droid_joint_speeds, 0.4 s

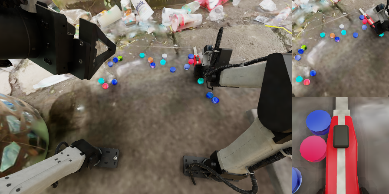R joints -1 113 53 14 -4 -4, 465 -228 14, 69 6 -72, 8 -100 0, 35. L joints -26 67 105 -81 0 0, 223 121 408, 67 -33 -67, -44 -90 0, 94. Camera 57 -2 557, 38 7 -92, 9 -100 -4

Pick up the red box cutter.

[0.28, 0.13, 0.20, -0.07, -0.04, -0.04, 1.00, 0.01, 0.00, 0.00, 0.00, 0.01, 0.01, 0.00]
